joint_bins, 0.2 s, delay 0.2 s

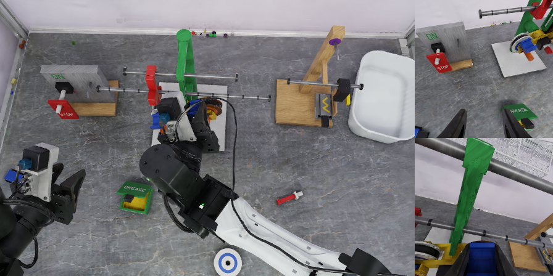R joints 55 114 81 11 60 -1, 411 35 232, 98 -11 -18, -4 -94 33, 24. L joints 2 45 39 -29 15 9, 279 271 211, 80 -22 -56, -26 -97 1, 42. Camera 142 2 817, 33 1 -94, 3 -100 0

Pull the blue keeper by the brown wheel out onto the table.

128 136 129 127 125 129 49 128 128 128 128 128 128 117
